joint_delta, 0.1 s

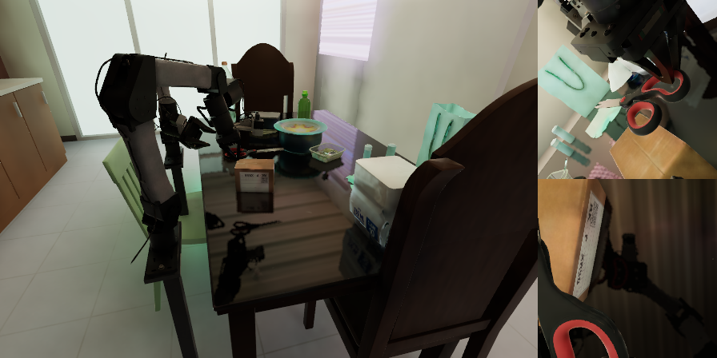R joints 46 84 75 -70 14 51, 227 -125 161, 29 -3 -96, -11 -99 0, 10. L joints -82 69 16 50 -39 40, 155 3 184, 73 -68 -5, -51 -50 -69, 46. Camera 124 -916 501, 22 85 -47, 97 -26 0

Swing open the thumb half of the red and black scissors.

R542513541438521600490 L485532498543461552499
